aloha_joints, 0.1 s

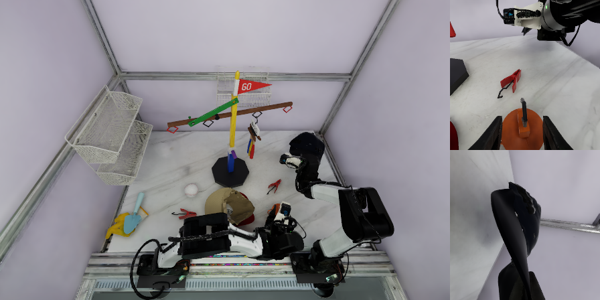R joints 5 91 37 35 27 -82, 435 -340 147, 88 -38 -30, 28 -9 95, 4. L joints -86 122 70 19 -62 -30, 180 -172 111, 91 -34 -25, -34 -94 2, 44. Camera -130 74 885, 64 -2 -77, -1 -100 1
[-1.494, 2.121, 1.225, 0.338, -1.087, -0.517, 0.48, 0.088, 1.581, 0.649, 0.602, 0.475, -1.430, 0.04]

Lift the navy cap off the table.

[-1.480, 2.185, 1.269, 0.294, -1.078, -0.556, 0.47, 0.088, 1.581, 0.649, 0.602, 0.475, -1.430, 0.00]
